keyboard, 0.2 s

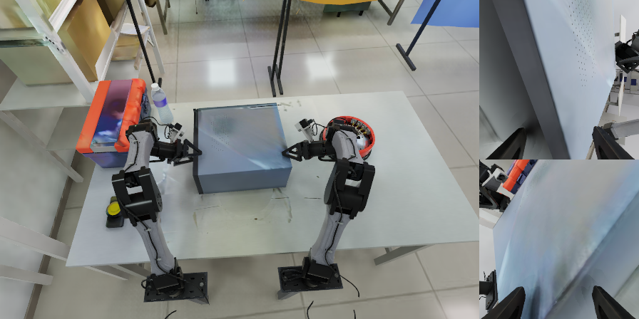R 180 798 547, -87 45 21, 48 64 60, 68. L -180 789 524, 83 54 15, 56 -82 -14, 67. Camera 956, -1 84 54, 100 1 0

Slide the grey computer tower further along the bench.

R> a4 s1 x1 L> d5 r1 x1
